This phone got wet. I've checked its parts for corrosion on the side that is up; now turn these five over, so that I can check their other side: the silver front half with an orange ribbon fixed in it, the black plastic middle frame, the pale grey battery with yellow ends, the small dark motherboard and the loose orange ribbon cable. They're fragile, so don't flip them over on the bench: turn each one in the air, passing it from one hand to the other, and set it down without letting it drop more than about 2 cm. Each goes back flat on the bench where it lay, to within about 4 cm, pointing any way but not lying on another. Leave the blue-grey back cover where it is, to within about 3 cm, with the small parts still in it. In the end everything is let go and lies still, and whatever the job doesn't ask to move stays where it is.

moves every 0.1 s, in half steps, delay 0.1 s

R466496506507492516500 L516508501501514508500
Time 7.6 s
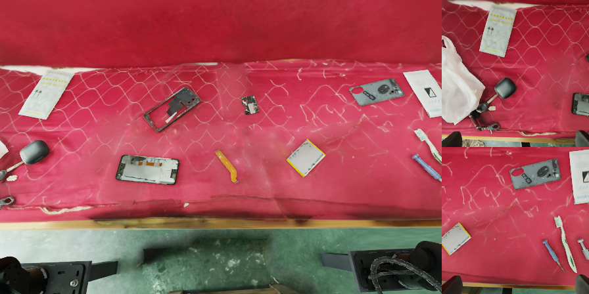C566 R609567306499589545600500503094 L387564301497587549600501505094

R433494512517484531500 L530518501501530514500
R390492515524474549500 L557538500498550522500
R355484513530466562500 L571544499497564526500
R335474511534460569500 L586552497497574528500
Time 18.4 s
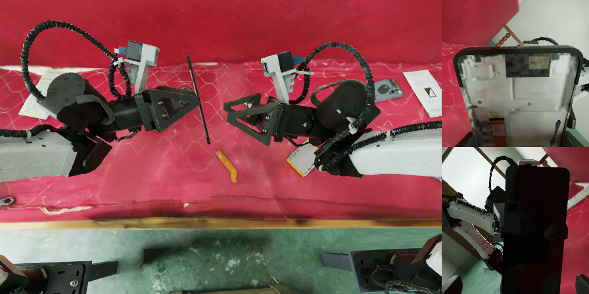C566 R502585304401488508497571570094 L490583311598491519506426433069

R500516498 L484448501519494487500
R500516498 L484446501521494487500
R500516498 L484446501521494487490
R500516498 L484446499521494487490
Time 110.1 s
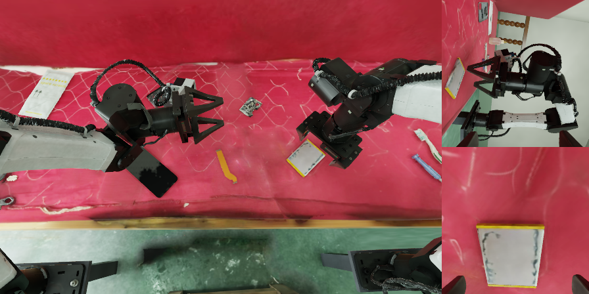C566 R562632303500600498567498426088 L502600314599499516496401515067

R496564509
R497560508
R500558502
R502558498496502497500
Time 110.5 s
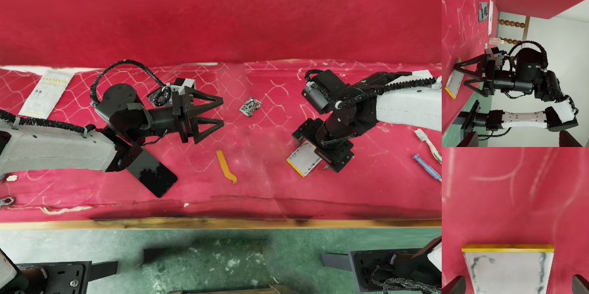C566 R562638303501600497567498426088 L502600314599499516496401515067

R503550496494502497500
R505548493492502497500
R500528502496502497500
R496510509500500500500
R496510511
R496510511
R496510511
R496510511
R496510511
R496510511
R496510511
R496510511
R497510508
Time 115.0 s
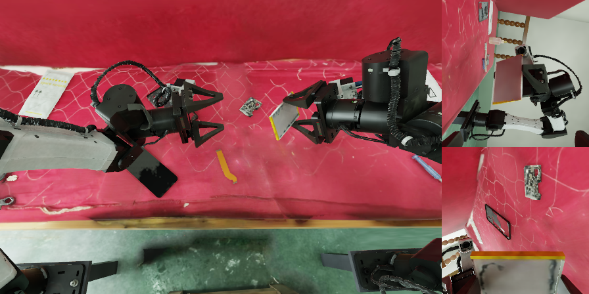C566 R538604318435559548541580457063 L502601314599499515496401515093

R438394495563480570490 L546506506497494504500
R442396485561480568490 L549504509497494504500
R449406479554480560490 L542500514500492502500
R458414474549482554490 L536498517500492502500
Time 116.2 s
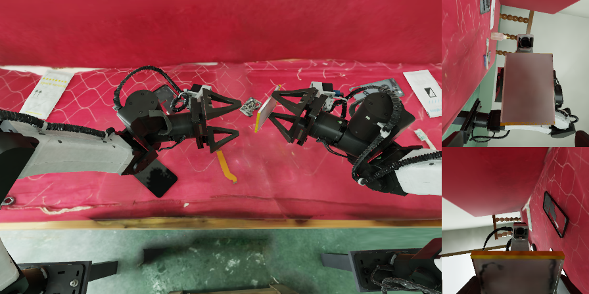C566 R528601319418514556507599485063 L511603311599499513497401516093

R495476483509494508490 L504492511500494500500
R495476483509494508490 L504492511
R495474483509494508504 L504492509
R495474483509494508500 L505492507
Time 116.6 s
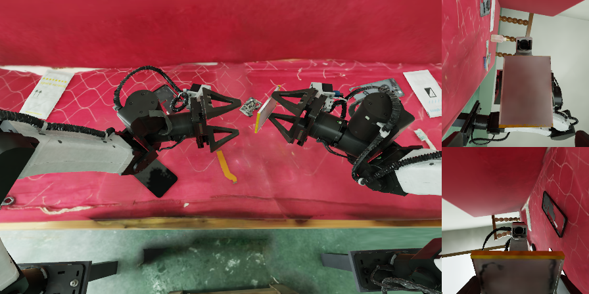C566 R528601319418515556507599485063 L511603312599500515497401516093

R493474482509494508490 L505492505
R495474483509494508490 L505492505
R495474483509494508490 L504492503
R495474483509494508504 L502494502
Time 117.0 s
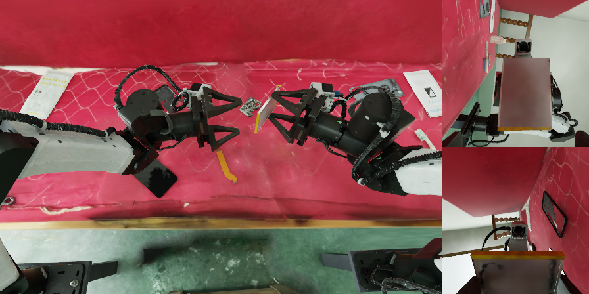C566 R528601319418515556507599485063 L511602312599500515497401516093

R495474483509494508500 L500496500
R495476483509494508490 L500496500
R493472482509494508490 L500494500
R494470487509494508490 L500494500
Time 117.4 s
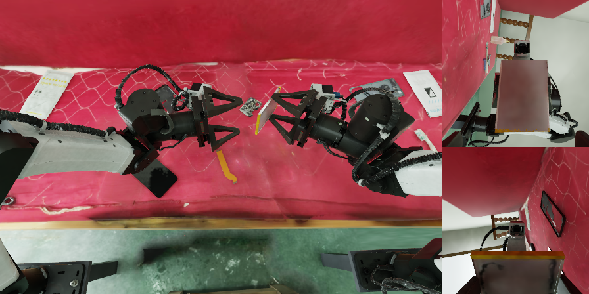C566 R528602319418515556507599484063 L511603312599500516497401517093

R494468489509494508504 L500494500
R494468489509494508500 L500494500
R494468489509494508490 L500494500
R494468489509494508490 L500494500
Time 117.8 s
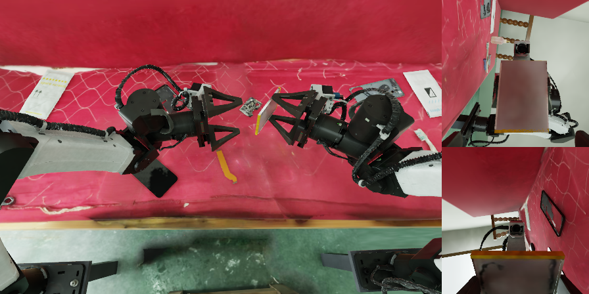C566 R528602319418515556507598484063 L511603312599500516497401517093

R494468489509494508490 L500494500
R494470489509496508504 L500494500
R496474491507496505500 L500494500
R495480493505498505490 L500496500
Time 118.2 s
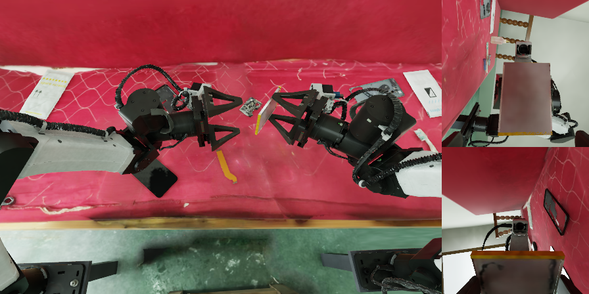C566 R528600318417513555506599486063 L511603313599500516497401517093

R497486495 L500496500
R498488498 L500496498
R498490498504498501504 L500496498
R500492498 L500496500
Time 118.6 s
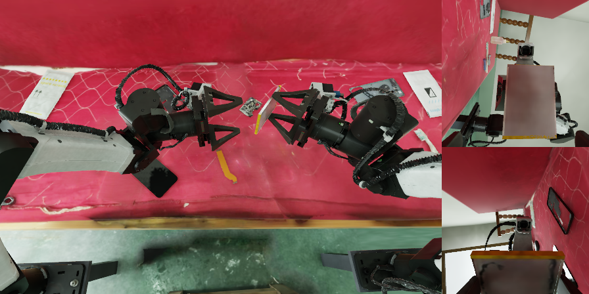C566 R528599318417511555505599487063 L511602313599500516497401517093

R498492498502500500490 L500496500
R500492498 L500496500
R500492498
R500492498504500501504
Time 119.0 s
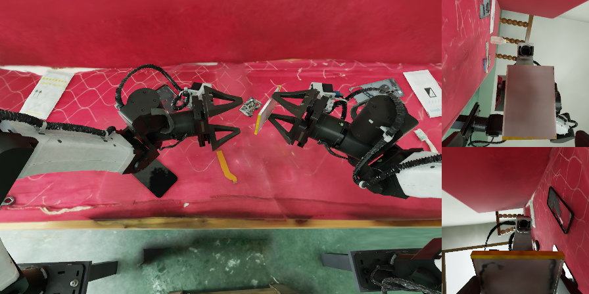C566 R527599318417511554505599487063 L512602313599500516497401517093

R500492500
R500494498502500500490
R500494500
R500494498
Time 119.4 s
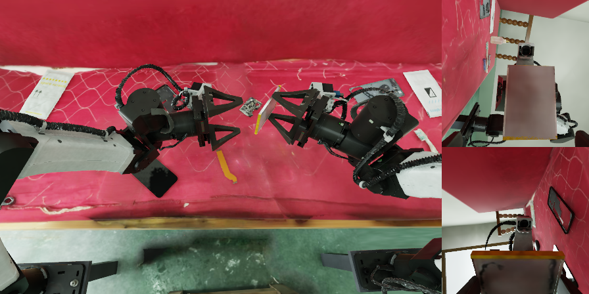C566 R527599318417511554505599487063 L512602313599500516497401516093

R500494500502500500504
R495494495502498500500 L520478500509494496500
R490494490500496500490 L541460499516488493500
R488494488 L548458490518488493500
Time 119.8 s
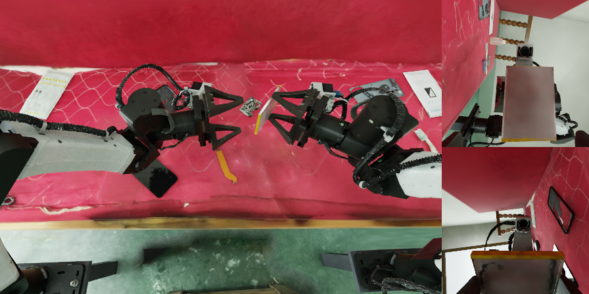C566 R527599317417511554505599487063 L513601313599499517496401515093

R488494488 L543468485513490494500
R491496492500496500504 L526486488509492497500
R495496495 L517490495506492499500
R496496497500498500490 L511492498504494499500
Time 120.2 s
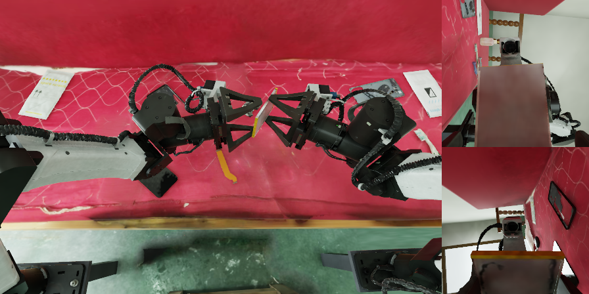C566 R525599316416511552505599488063 L520596309598495519493401507093

R496496497 L509494497
R498496498 L501506494500500502500
R500496500500500500504 L495516495497502504500
R500496500 L493516495
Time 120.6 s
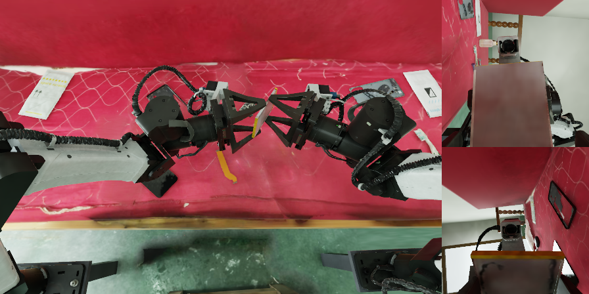C566 R525599316415511552505599488063 L522596308598495520493400506093

R500496500500500500490 L495514495
R500496500 L494514497
R500496500 L492514497
R500496500500500500504 L492514497
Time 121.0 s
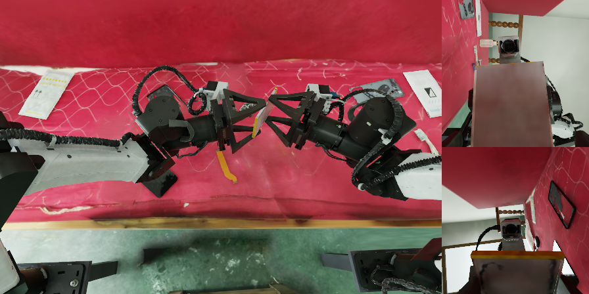C566 R525599316415511552505599488063 L522596308598495520493400506093

R500496500 L492514497
R500496500500500500490 L492514497
L492514497
L492514497
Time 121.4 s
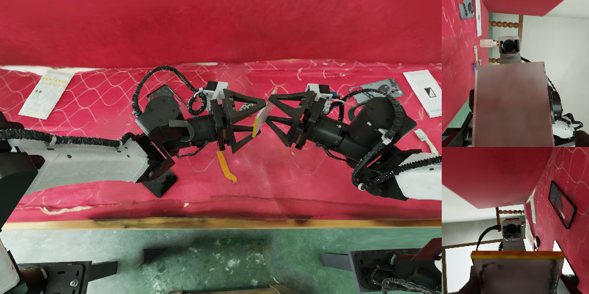C566 R525598316415510552505599488063 L522596308598495520493400506093

R500500500498500500504 L494514497
L494514497
R500502500498500498490 L495512495
L494512497
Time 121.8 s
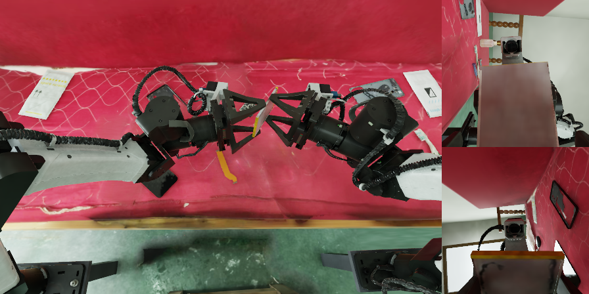C566 R526598315415510552504599488063 L522596308598495520494400506093

L494512497
R500504502500500498504 L494510497
R500504502 L497510495
R500504502500500500490 L497510495
